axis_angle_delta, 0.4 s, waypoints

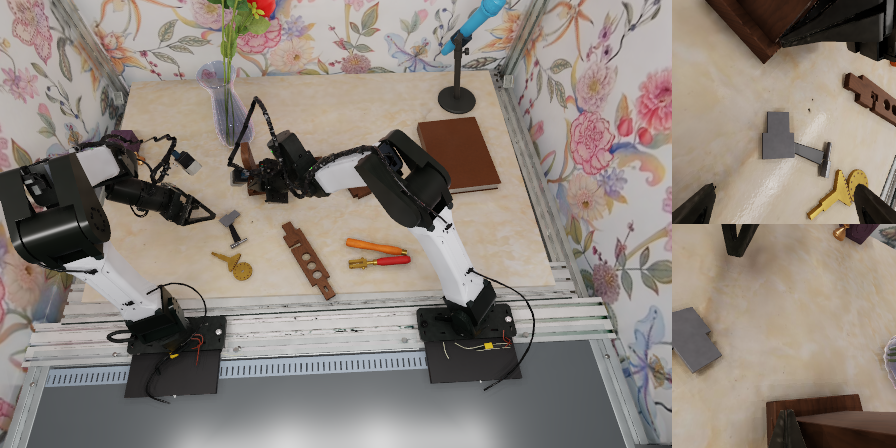R 348 159 40, 24 78 -58, 92 2 40, 0. L 272 270 66, 10 -70 -71, -61 -61 51, 93. Camera -191 -34 829, 47 -1 -88, -4 -100 -1

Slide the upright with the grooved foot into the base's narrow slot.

right position: 0.5 -0.4 -0.1; rotation: -0.74 0.60 0.32 0.5
left position: 0.0 0.0 0.0; rotation: -0.57 -0.10 -0.81 0.3; gripper: 9.4
